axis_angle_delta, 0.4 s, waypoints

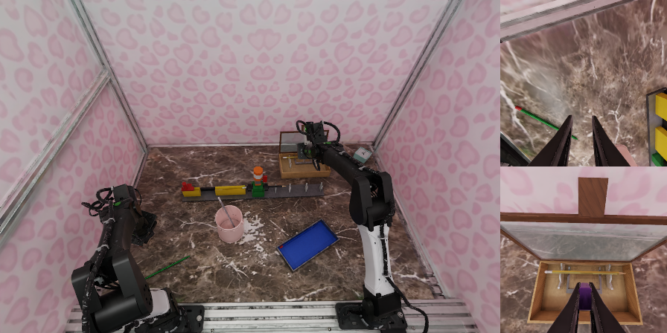R 603 -187 109, 68 1 -73, 3 -100 1, 14. L 243 412 91, 20 10 -98, 94 -30 16, 29. Camera -117 58 883, 63 0 -77, -1 -100 -1

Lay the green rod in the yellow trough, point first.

right position: 0.3 0.0 0.1; rotation: 0.28 -0.96 -0.05 0.8; gripper: 0.0
left position: -9.5 -1.0 -2.1; rotation: -0.22 0.19 0.96 40.7; gripper: 2.8
